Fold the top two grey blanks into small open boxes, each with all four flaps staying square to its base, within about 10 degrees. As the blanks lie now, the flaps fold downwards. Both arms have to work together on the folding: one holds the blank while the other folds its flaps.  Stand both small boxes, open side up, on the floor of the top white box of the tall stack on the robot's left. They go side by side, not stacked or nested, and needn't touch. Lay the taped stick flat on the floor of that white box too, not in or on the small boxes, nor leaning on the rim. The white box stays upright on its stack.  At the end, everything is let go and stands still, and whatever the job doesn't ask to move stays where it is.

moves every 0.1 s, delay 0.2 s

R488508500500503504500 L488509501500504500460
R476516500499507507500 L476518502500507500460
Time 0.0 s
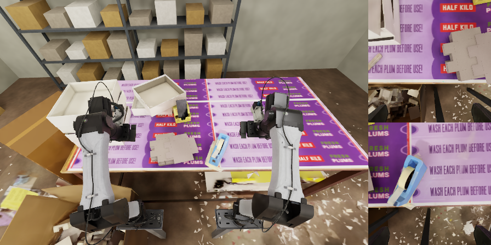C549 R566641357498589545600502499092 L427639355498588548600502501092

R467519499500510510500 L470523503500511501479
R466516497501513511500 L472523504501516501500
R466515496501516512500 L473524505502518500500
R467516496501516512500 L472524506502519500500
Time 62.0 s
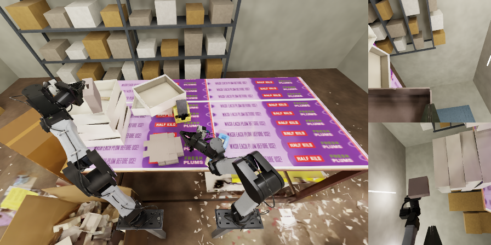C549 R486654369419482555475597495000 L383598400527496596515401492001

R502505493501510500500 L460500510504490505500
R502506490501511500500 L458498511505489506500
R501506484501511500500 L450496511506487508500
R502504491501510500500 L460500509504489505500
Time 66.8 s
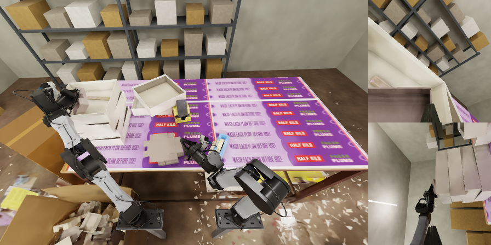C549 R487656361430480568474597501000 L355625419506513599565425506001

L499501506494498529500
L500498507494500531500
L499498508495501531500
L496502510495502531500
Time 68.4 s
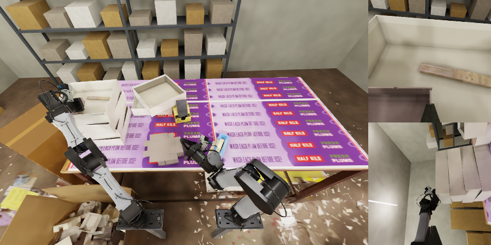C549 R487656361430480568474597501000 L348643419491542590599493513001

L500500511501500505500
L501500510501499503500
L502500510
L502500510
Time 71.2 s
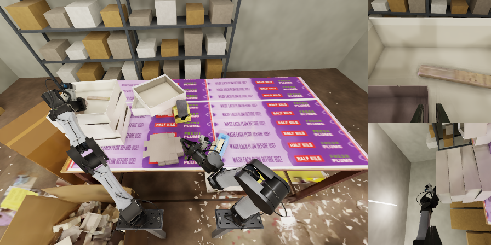C549 R487656361430480568474597501000 L349645422491543590599499511015

L525448464504501496520
L532441462506501494510
L534443464506501493500
L533457468505501491500
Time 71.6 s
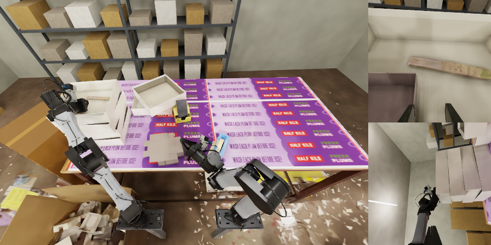C549 R487656361430480568474597501000 L355642416495545589599493509035

L533472471503501489500
L536481473502501488500
L538482475502501488500
L540481476504502489500
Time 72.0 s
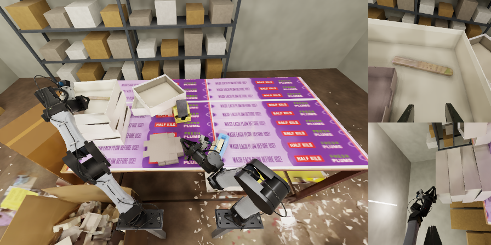C549 R487656361430480568474597501000 L366632407501543590598482508035

L543481478505502490500
L546484480504503490500
L546487480504502489500
L545490481504502489500
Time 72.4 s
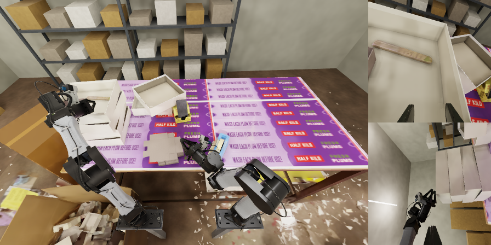C549 R487656361430480568474597501000 L378632400508543590595468507035

L544492480503502488500
L542496480502502488500
L541500480502502487500
L540503481502502487500
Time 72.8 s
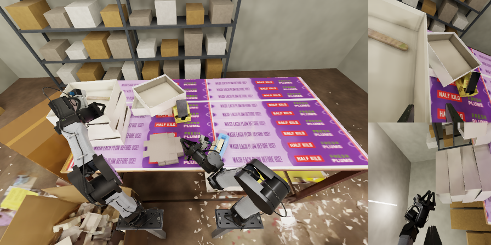C549 R487656361430480568474597501000 L392632394515540590590456504035

L537509481502502486508
L534514482502502486508
L532518482501502485500
L529522483500502485500
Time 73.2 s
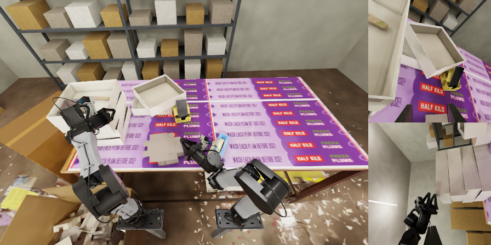C549 R487656361430480568474597501000 L405637389523537590583444502041

L526525484501502486500
L523527485501503486500
L520530486500503486500
L518532487499503486500
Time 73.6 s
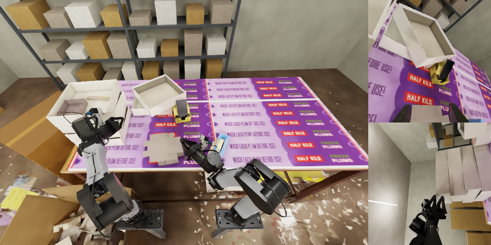C549 R487656361430480568474597501000 L413648384529532590574432500043

L516532487499503487500
L514532488500503487500
L512533488500503488500
L510537489498503487500
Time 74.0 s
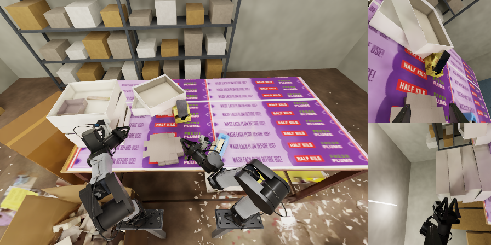C549 R487656361430480568474597501000 L419661380536528589564423499043

L508542490497503486500
L507543490497503486500
L505541489496502487500
L502529491496501489500
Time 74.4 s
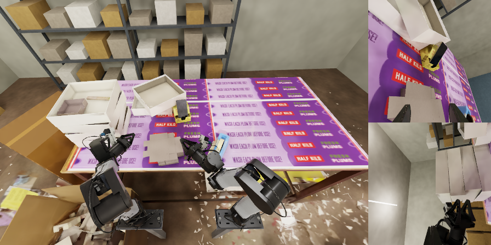C549 R487656361430480568474597501000 L423672377543522588555416495043

L501523493497500491500
L500519495499500493500
L500521494498500493500
L499519494497500493500
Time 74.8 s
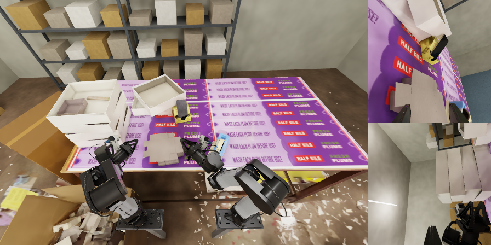C549 R487656361430480568474597501000 L425681375547520586547412495043

L497515495498499495500
L497511497499499496500
L497510497499499497500
L497510497499499497500
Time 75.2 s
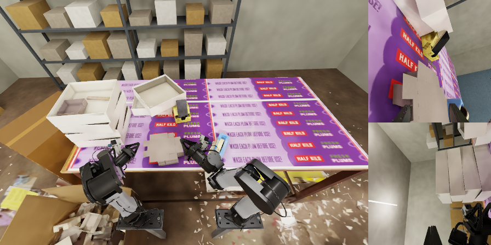C549 R487656361430480568474597501000 L427688373549518585540409496043

L496510497
L496510497499499497500
L495507498
L495504499
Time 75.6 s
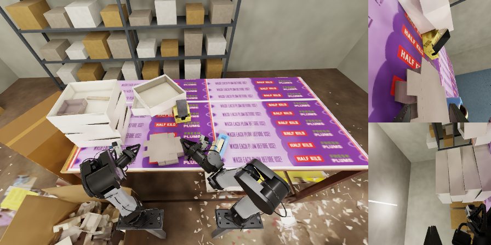C549 R487656361430480568474597501000 L427691373550517585538408496043

L495502499
L495501499
L495501499
L496501500
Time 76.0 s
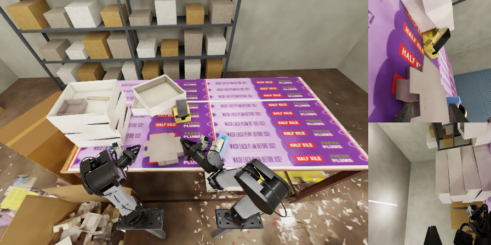C549 R487656361430480568474597501000 L427692372551516585536407497043

L497501500
hold
hold
hold
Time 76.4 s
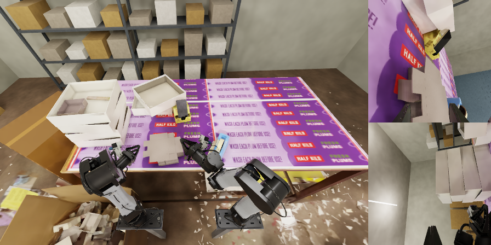C549 R487656361430480568474597501000 L426692372550516585536407497043

hold
R498499501 L501507504496499494500
R496499502 L503515507493498487500
R495499502 L506521512489497482500
R494498503 L508523516486496478500
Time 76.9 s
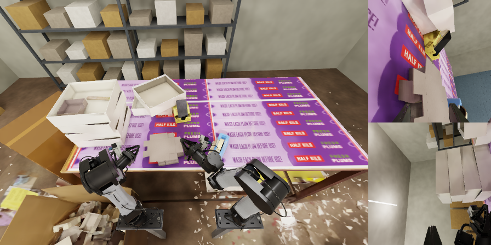C549 R487656361430480568474597501000 L426692372549516585536407497043

R494496504 L513515524489497484500
R493494506 L513507532493497490500
R493492506 L514501537497497496500
R493491506 L513500539499497498500
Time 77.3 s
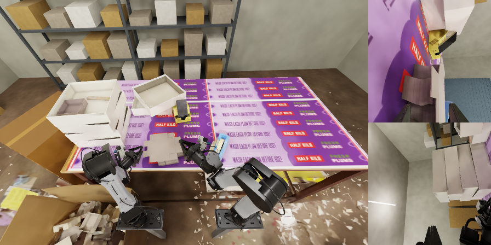C549 R486658361429482568475597499000 L430700376551516584518402508043

R493491506 L507497528499496499491
R494491507 L501493518500496499491
R494491507 L497491511500496500461
R493492507 L498488510501498501465
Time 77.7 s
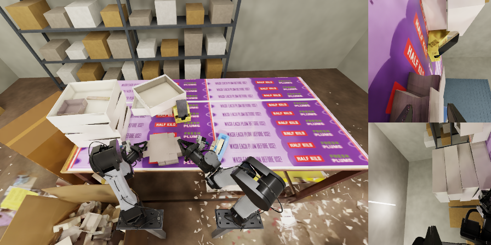C549 R484658361429482568475597499000 L434701384552517584515402510037

R493493506 L499487510502498501488
R493493506 L500498506
R493493506 L504484507500502507500
R493493507 L507469507501506514500
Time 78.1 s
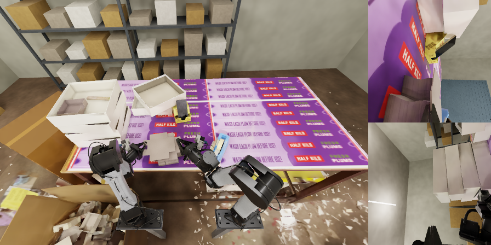C549 R482658362429482568475597499000 L434699385551516584514402510001

R493494507 L511455508506510521500
R493494507 L512443511513514526500
R493493506 L512436513516516528500
R493493506 L512434512517517529500
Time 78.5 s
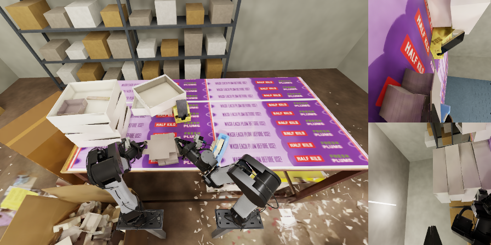C549 R480658363429481568474597499000 L435695384554528579520404520001

R493494506 L514434511518518529500
R493495507 L514434511518518528500
R494495506 L511447510517514523500
R495494506 L511448510517512521500
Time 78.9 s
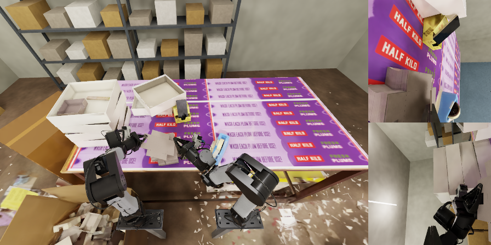C549 R479657363429481568474597500000 L439681386560538570542410513001

R494494506 L513449508513511520500
R494495506 L512450508512510518500
R494495505 L513443509514510518500
R495495505 L515442507512509517500
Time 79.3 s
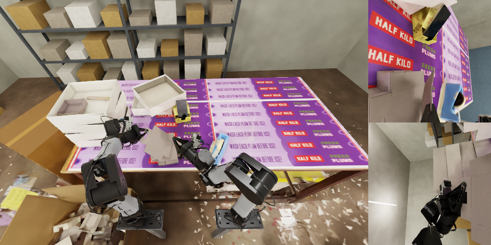C549 R477657364429481568474596499000 L442670387563544564556417502001

R495494506 L517441507511509516500
R494494506 L518441507511507514500
R494495506 L519443507510506512500
R494495505 L520447506508505510500
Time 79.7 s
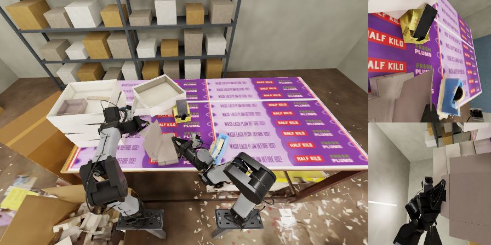C549 R476657364429481568474596499000 L446656389563549560565425493001

R494495506 L521448506507505508500
R494494506 L520452507505504507500
R494494506 L519457507504503506500
R495495505 L514468506504502505500
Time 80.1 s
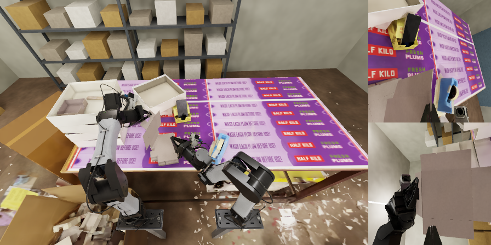C549 R475657365429481568474596499000 L452641390563551559570430485001

R495495505 L513472504504502505500
R496495505 L512475503503502504500
R496494505 L513475503503502504500
R496495505 L512477502503502504500
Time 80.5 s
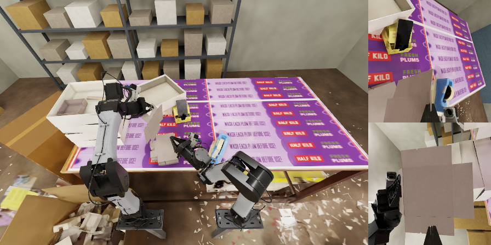C549 R474657365429481568474596499000 L456632392563552558572433483001

R496495505 L510479501503501503500
R496495504 L509482501503501503500
R496495504 L509484500502501503500
R497496503 L509485500502501503500
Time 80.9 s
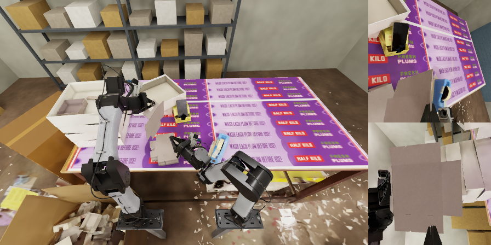C549 R474657366429481568474596499000 L458627393562553558573434481001

R498498503 L509484500503501502500
L508485499503501502500
L507487498
L506490499
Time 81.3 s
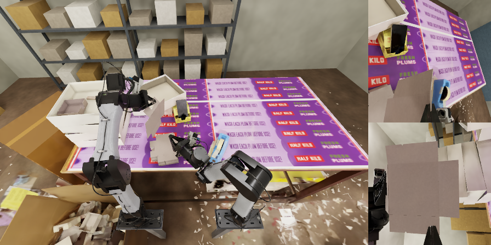C549 R473656366430480568474597501000 L459624394562553557574435480001

L506492499
L506493499
L506493498
L506492498
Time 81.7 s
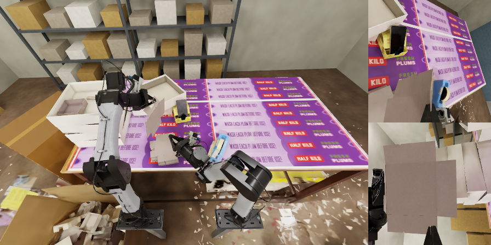C549 R473656367430480568474597502000 L459623394562553558574436480001

L504494498
L502496499
L501498499
L501498499
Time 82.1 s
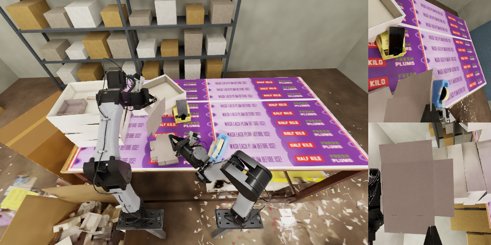C549 R473656367430480568474597502000 L461621394562553558574437479001

hold
hold
hold
R487500507 L499500499497500494500
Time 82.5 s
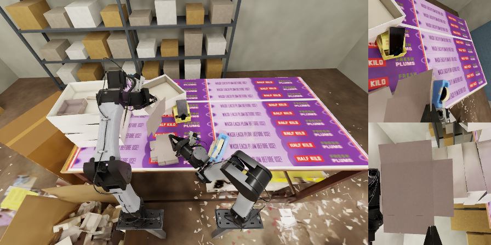C549 R473656367430480568474597502000 L461621393562553558575437479001

R474500514 L498502500494499487500
R474500514 L498502499493500486500
R476500514 L497506499491499484500
R478499514 L496508499491499483500
R478499514 L497509499491499483500
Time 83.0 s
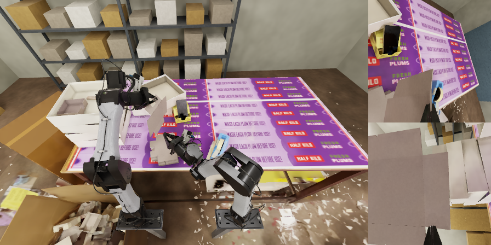C549 R465656370429481567474597501000 L461620394566550557569430481001

R483500511 L497506496492500486500
R492500507 L497503494491500482500
R498500503 L496502494490499478500
L496504492488498475500
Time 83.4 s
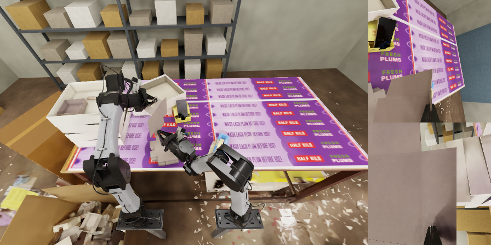C549 R458656374429480567474597501000 L461623395571545554559420488001

L498501489487498473500
L499498486486499472500
L499498485485499471500
L499501485483499471500
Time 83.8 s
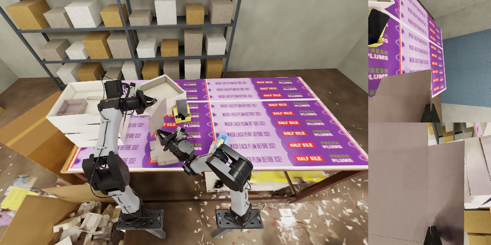C549 R457656375429480568474597501000 L460626397578533554541409496001

L499503485481499471500
L499505485479499470500
L498506485478499470500
L498509485475498470500
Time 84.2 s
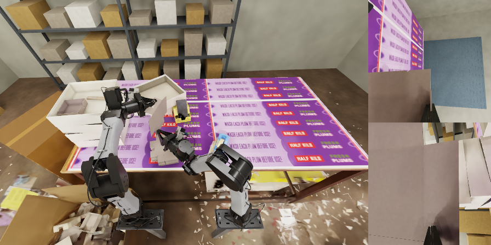C549 R458656375430480568474597501000 L460625397583515554517401502001

L497511486474498470500
L496509489477499478500
L496508491480499485500
L496504493489499492500
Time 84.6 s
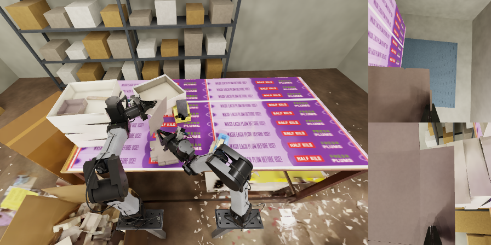C549 R458656375430480568474597501000 L461626395584499555491401513001

L495502493495499496500
L495501493497499498500
L495501493
L496501494
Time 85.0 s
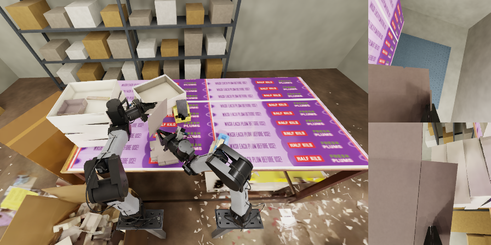C549 R458656375430480568474597501000 L461627394584498555482405525001

L498501496
L499501498
hold
hold
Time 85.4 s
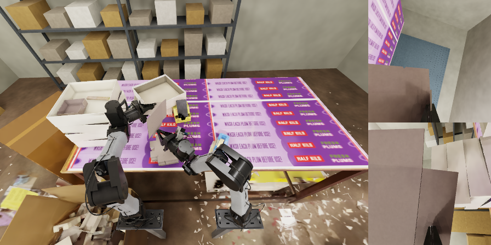C549 R458656375430480568474597501000 L460628393583498556480405526001

hold
hold
R488505503499498501500
R477510505498496501500
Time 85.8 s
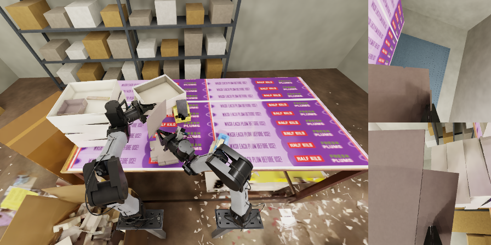C549 R458656375430480568474597501000 L460628393583498556480406526001

R477502506498497500500
R483490505498498501500
R492478504500499503500
R498477502501499503500
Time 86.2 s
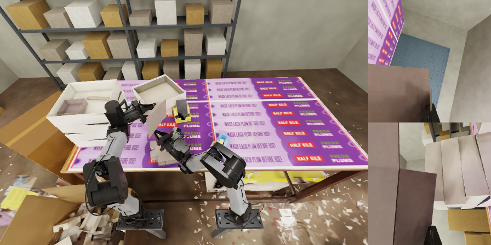C549 R452659377428483567476597499000 L459628393583498556480405526001

R501479501500499503500
R503476500501499503500
R505469500502499505500
R506465500502499505500
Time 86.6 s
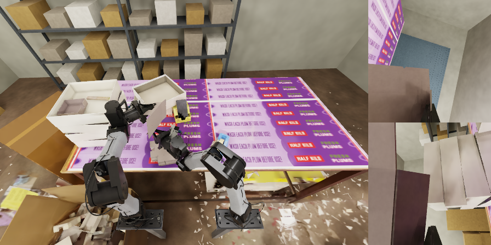C549 R449658378427486567478598497000 L459628393583498556481405526001

R507467500502499506500
R506470498503499506500
R503489496503499506500
R499506494502499505500
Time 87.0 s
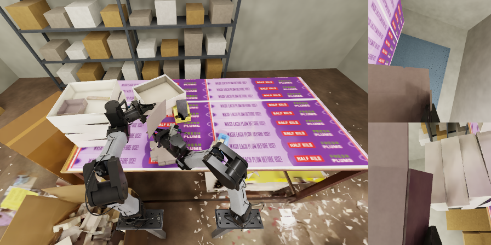C549 R449655379427486567479598497000 L459628393583498556481405526001

R498522495501500504500
R511526489 L500502501
R526523482497499498500 L500502501
R538511480 L500502501
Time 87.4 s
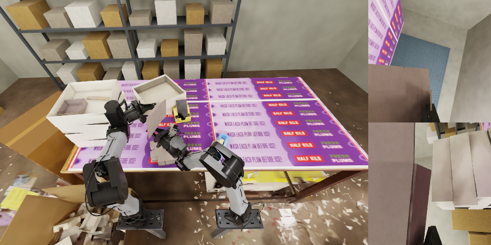C549 R448655378428479566473596502000 L459627393583498556481405525001

R538483472498499500500 L500502501
R537460467498498500500 L500502501
R523444463496497498500
R508438461494496496500
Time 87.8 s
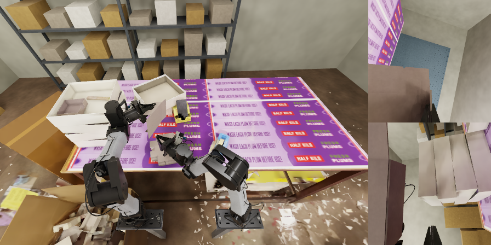C549 R457662370426488567480598496000 L459627393583498556481405525001

R486443470493496495500
R470441484494497496500
R469455502497500500500
R474471512499501504500
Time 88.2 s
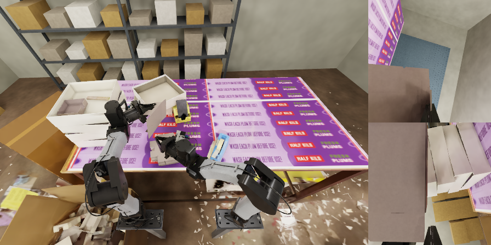C549 R458651360423504563493599485000 L459627393583498556481405525001

R483494520499502503500
R489508522497502500500
R498504519
R503497516
